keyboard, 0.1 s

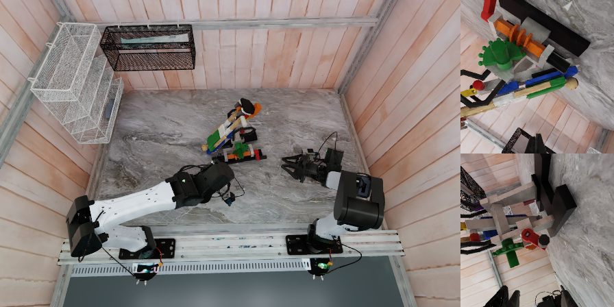R 206 874 447, -87 24 42, 7 93 -37, 34. L -57 766 383, 16 61 78, -79 55 -27, 0. Camera 966, -1 87 49, 100 1 0

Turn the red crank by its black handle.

esc
